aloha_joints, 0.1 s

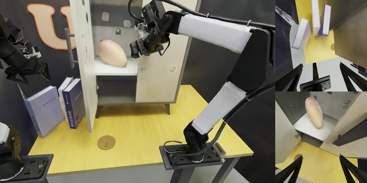R joints 34 75 79 -44 17 -1, 335 -143 489, 77 18 -61, 36 -91 19, 91. L joints 7 72 69 -68 17 9, 268 294 383, 36 -25 -90, -12 -97 22, 92. Camera -321 -18 683, 84 -15 -52, -14 -99 7
[0.120, 1.250, 1.204, -1.180, 0.304, 0.151, 1.00, 0.591, 1.307, 1.385, -0.774, 0.300, -0.010, 0.99]

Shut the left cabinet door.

[0.024, 1.233, 0.950, -0.989, 0.496, 0.071, 1.00, 0.346, 1.084, 1.112, -0.685, 0.069, -0.040, 1.00]
